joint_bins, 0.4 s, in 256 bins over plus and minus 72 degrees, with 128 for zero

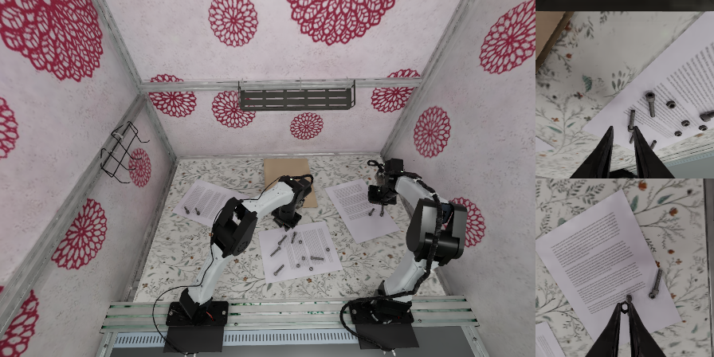R joints -13 106 76 -43 -2 0, 399 -385 81, 31 -3 -95, -20 -98 -3, 12. L joints -45 133 112 -75 2 -6, 296 0 52, -9 5 -100, -62 -79 2, 27. Camera -125 61 880, 63 0 -77, -1 -100 -1

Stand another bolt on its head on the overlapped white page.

128 128 128 128 128 128 0 126 133 133 129 128 128 75
